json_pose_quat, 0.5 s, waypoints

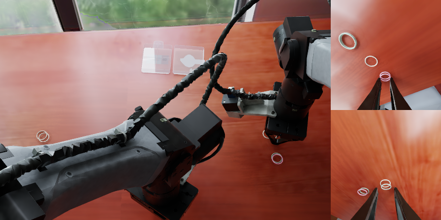R 345 -210 15, -1 0 -100, 97 -25 -1, 35. L 203 9 15, -1 0 -100, -57 -82 1, 19. Camera -1 0 696, 50 0 -87, 0 -100 0
{"right": {"position": [0.345, -0.210, 0.015], "rotation": [0.001, -0.791, -0.612, 0.004], "gripper": 0.035}, "left": {"position": [0.203, 0.009, 0.015], "rotation": [0.002, 0.954, -0.300, -0.005], "gripper": 0.019}}

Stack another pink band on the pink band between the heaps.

{"right": {"position": [0.346, -0.210, 0.013], "rotation": [-0.005, -0.794, -0.608, -0.001], "gripper": 0.016}, "left": {"position": [0.204, 0.008, 0.015], "rotation": [0.005, 0.954, -0.299, 0.002], "gripper": 0.035}}
